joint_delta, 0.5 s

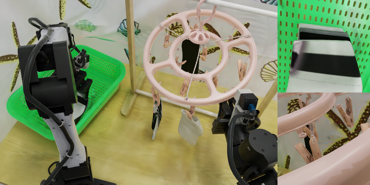R joints 35 26 10 20 19 -1, 250 -117 238, 95 29 7, 29 -96 0, 16. L joints 26 100 74 -66 3 33, 277 360 83, 0 -4 -100, -12 -99 4, 90. Camera -222 12 780, 62 14 -77, 24 -97 1

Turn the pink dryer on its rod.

R798592498624840453495 L500507499505481515501
